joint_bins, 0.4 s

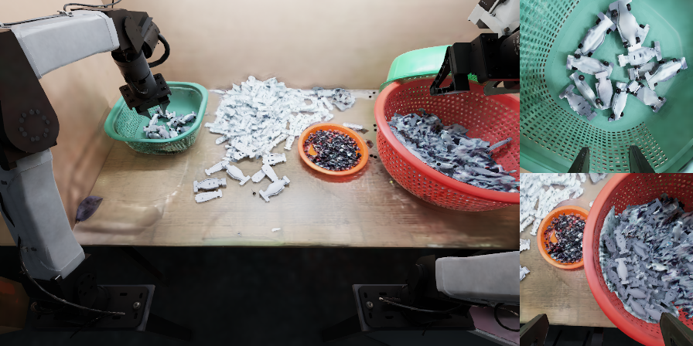R joints -12 76 98 -84 -7 -12, 272 -349 307, 47 2 -88, 3 -100 -1, 92. L joints -9 117 103 -63 -7 -40, 442 261 119, 23 8 -97, 52 -85 6, 33. Camera -84 -11 549, 60 0 -80, 0 -100 0

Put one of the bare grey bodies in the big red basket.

128 128 128 128 128 128 255 132 147 127 136 127 127 90
